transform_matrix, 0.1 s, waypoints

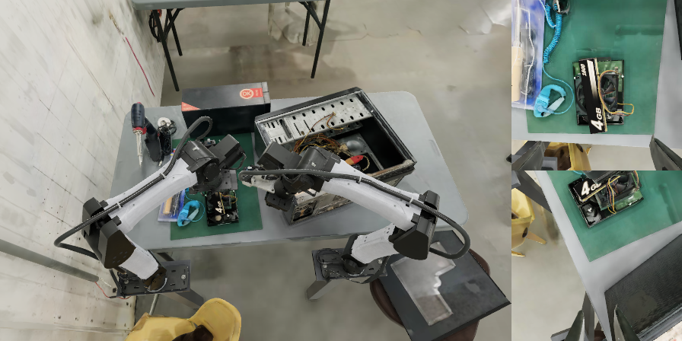R 153 -60 217, 13 33 -93, 93 -38 0, 23. L 228 102 184, 29 4 -96, 5 -100 -2, 91. Camera -187 -2 979, 50 -3 -87, -7 -100 -1
right matrix: 0.354 0.926 0.132 0.153 0.864 -0.378 0.332 -0.060 0.358 -0.003 -0.934 0.217; gripper: 0.023
left matrix: 0.955 0.050 0.291 0.228 0.041 -0.998 0.037 0.102 0.292 -0.023 -0.956 0.184; gripper: 0.091

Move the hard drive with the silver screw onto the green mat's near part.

right matrix: 0.342 0.931 0.130 0.152 0.871 -0.366 0.328 -0.061 0.353 0.002 -0.936 0.217; gripper: 0.024
left matrix: 0.955 0.052 0.293 0.228 0.048 -0.999 0.020 0.102 0.293 -0.005 -0.956 0.190
